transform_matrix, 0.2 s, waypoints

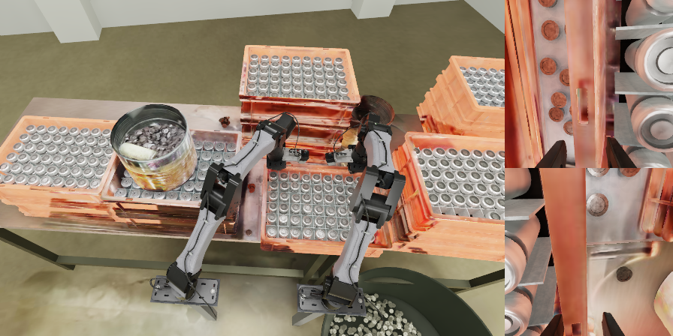R 453 -336 99, 13 -4 -99, 99 0 13, 32. L 448 -57 103, 18 -19 -96, -98 0 -18, 32. Camera -149 15 969, 55 3 -83, 6 -100 1
right matrix: 0.009 0.992 0.129 0.453 0.999 -0.004 -0.042 -0.336 -0.041 0.130 -0.991 0.099; gripper: 0.032
left matrix: -0.040 -0.983 0.178 0.448 -0.981 0.005 -0.193 -0.057 0.189 -0.183 -0.965 0.103; gripper: 0.032

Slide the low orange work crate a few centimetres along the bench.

right matrix: 0.018 0.987 0.161 0.454 0.999 -0.010 -0.050 -0.337 -0.048 0.161 -0.986 0.093
left matrix: -0.045 -0.979 0.199 0.448 -0.978 0.003 -0.208 -0.059 0.203 -0.204 -0.958 0.098
